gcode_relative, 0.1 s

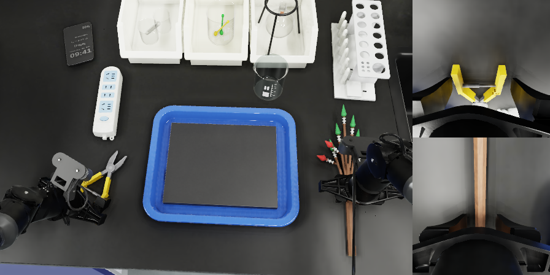R 271 -258 21, 1 1 -100, 7 100 1, 43. L 270 313 16, 47 -26 -84, 47 88 -1, 86. Camera -7 10 850, 45 5 -89, 4 -100 -4

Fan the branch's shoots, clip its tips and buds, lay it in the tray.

T1 G91 G1 X-0.1 Y0.0 Z-2.6 A0.0 B0.0 C0.0 S41.9
